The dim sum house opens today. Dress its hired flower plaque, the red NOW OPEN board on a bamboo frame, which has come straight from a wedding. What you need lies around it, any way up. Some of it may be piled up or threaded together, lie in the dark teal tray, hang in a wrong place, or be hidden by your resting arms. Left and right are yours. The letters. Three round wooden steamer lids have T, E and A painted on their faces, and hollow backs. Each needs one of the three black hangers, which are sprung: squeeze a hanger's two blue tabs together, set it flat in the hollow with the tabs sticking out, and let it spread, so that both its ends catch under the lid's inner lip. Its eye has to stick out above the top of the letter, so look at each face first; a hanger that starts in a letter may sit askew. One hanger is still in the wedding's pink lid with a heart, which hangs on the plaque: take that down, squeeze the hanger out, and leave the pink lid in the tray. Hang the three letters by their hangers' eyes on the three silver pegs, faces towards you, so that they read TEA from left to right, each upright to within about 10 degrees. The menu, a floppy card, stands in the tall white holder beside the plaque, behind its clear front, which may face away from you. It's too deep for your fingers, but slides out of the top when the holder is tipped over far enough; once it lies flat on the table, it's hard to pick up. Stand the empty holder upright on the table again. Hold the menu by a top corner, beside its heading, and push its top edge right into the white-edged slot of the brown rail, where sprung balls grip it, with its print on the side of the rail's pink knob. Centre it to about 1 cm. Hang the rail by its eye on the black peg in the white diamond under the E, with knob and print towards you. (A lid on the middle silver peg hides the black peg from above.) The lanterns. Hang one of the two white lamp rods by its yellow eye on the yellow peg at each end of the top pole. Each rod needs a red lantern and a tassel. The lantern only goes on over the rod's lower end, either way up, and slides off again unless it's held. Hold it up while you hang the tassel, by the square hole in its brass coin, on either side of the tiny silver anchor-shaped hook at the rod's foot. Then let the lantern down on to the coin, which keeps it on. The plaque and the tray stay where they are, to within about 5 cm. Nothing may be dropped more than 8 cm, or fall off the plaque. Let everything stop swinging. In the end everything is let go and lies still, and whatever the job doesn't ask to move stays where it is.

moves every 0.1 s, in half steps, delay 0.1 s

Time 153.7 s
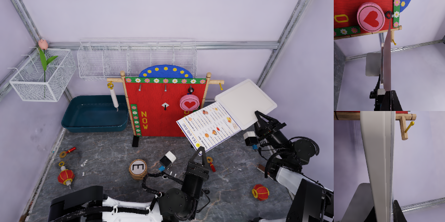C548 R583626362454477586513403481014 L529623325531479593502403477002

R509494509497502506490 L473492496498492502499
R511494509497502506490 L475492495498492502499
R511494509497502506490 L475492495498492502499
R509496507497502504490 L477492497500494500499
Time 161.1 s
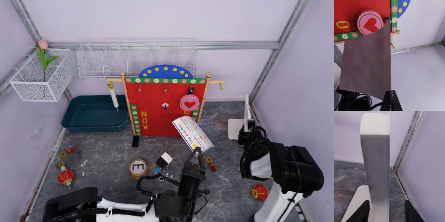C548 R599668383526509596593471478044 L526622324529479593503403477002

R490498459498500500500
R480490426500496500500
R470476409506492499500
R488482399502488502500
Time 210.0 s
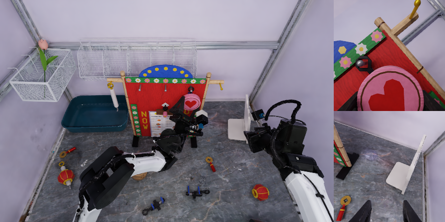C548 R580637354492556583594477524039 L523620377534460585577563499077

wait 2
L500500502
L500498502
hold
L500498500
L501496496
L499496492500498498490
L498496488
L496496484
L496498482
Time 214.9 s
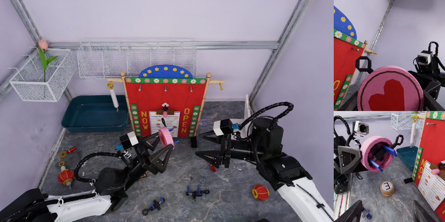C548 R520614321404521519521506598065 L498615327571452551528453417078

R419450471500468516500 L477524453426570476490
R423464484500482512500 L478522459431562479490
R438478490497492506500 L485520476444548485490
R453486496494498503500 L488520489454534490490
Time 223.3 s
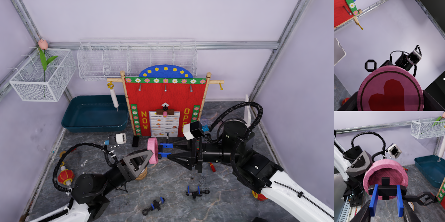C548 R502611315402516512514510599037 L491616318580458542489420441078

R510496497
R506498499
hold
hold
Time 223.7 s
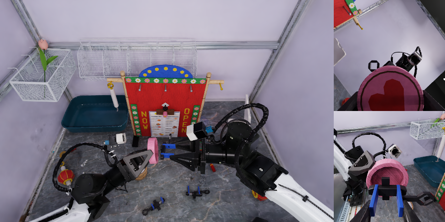C548 R503611314402516513515509598037 L491616319580458542489420441078

hold
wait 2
R517500494498498500490 L496532517490494513490
R534502485494494499490 L490564534480488529490
R543498486496496501490 L463598557472474546490
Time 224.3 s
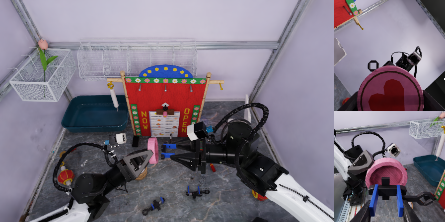C548 R505611315402517514516510598037 L491618320581461544493419442078

R538496485500496500490 L437618573468462559490
R521498489 L416624580469454569490
R507502493500496500490 L408630579469454573490
R499504494 L402624580472456576490
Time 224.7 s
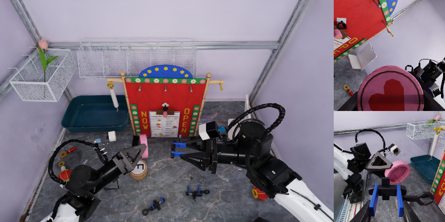C548 R510609314403516516517509598037 L480628330576483563522416451077

R497502494 L398620578472458578490
R497502496 L397616574471462581490
R497502494 L395612575469466581490
R497502494 L391616573463470582490
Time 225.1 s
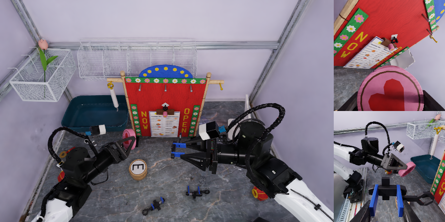C548 R510609314402516515517509598037 L461642346556518581565429471077

R497502496 L388616570461474582490
L388612564454482581490
L387610560452486579490
L386606554446492576490
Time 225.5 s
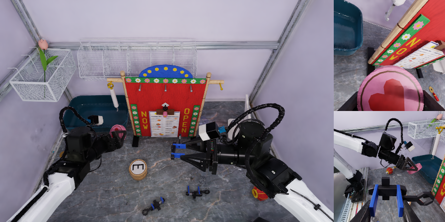C548 R510610314402516514516510598037 L444655360532551580589456492077

L387608546439498573490
L391602545436504565490
L393598545435508559490
L412582554446510546490
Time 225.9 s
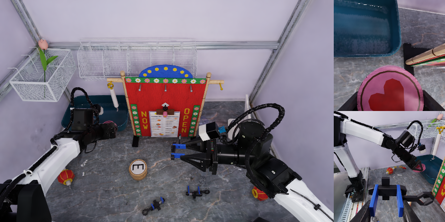C548 R510610314402516514515510598037 L429666374511576564599486500077

L432570562456510534490
L457552570470508520490
L475540580481504511490
L483540585486502504490
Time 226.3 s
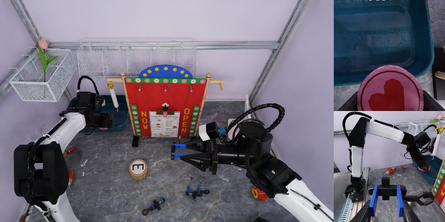C548 R510610314402516514515509598037 L422672392503584555600499496077

L486542589488500502490
L486556577490498501490
L488568562490498501490
L490584544488498500490
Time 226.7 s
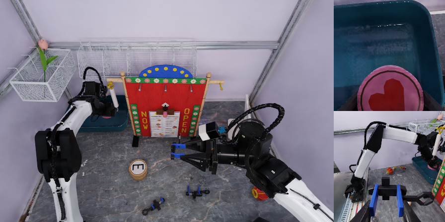C548 R510610314402516514515509598037 L421676409503582557600500495077

L489590540490498499490
L492590527490496499490
L491584521490496499490
L492570513494496501490
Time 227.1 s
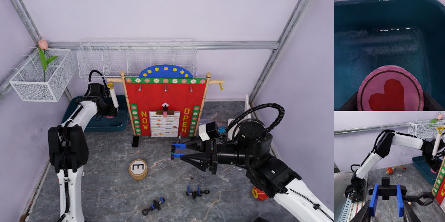C548 R510610314402516514515509598037 L420687416503584555600500495077

L491558511
L492556501494498501490
L493562495490498499490
L493560491488498500490
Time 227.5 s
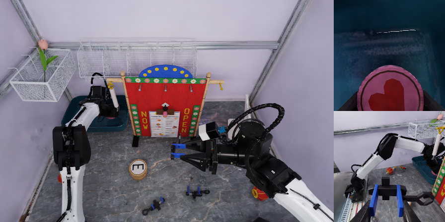C548 R510610314402516514515509598037 L420691419503583556600500495077

L492550489490496499490
L492532489492496499490
L493522491494496501490
L492522489494496501490
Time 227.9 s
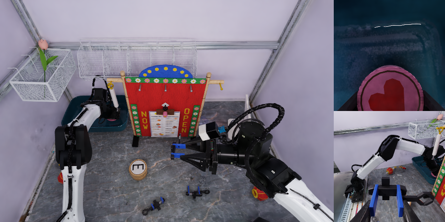C548 R510610314402516514515509598037 L420695419503584555600500495077

L492524489492496499490
L494522489494498499490
L494524489492498499490
L494520489494498499490
L494518489494498499490
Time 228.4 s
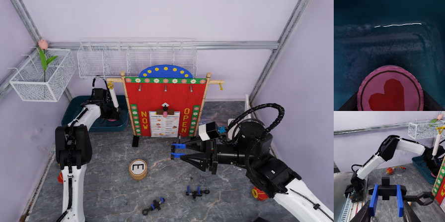C548 R510610314402516514515509598037 L420696419503584554600500495077

L495512491
L497508492
L499508494
L501506494
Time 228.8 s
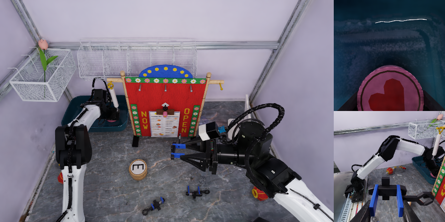C548 R510610314402516514515509598037 L419697418503585553600499496077

L501504496
L502504498
hold
L500496502
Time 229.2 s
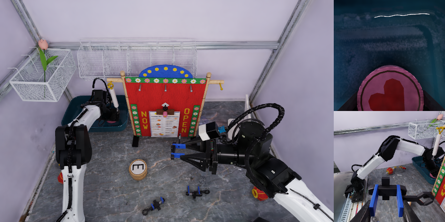C548 R510610314402516514515509598037 L419698417503585552600499496077

L500496502
hold
L500498502
L500498502
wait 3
L500498502500500502514
L500496502500500502513
L500498502500500500511
L502496502
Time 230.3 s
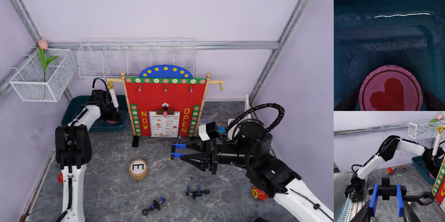C548 R510610314402516514515509598037 L419698417503585552600499496089

L502498502
L502498502
L503482490
L501466478498500500500
L503438461
L503404449
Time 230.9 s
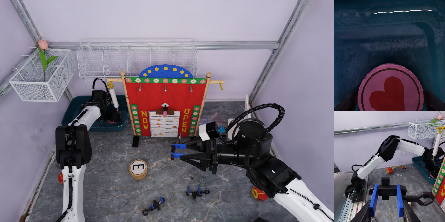C548 R510610314402516514515509598037 L419700415503587550600499496089

L502366443
L503344445512500500500
L502358425516500500500
L502386399514500500500
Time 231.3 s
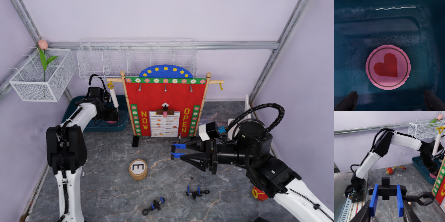C548 R510610314402516514515509598037 L420684406503586550600499496089

L503420376508500501500
L501436373508500501500
L502448367506502501500
L503454358504504501500
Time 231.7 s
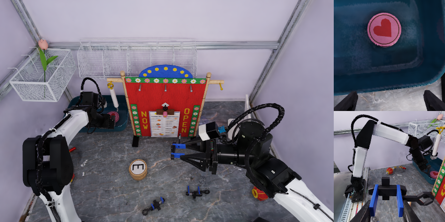C548 R510610314402516514515509598037 L421678383503588548600499496089

L519458354497516504500
L533464352491528509500
L558474359482552515500
L579488356472570520500
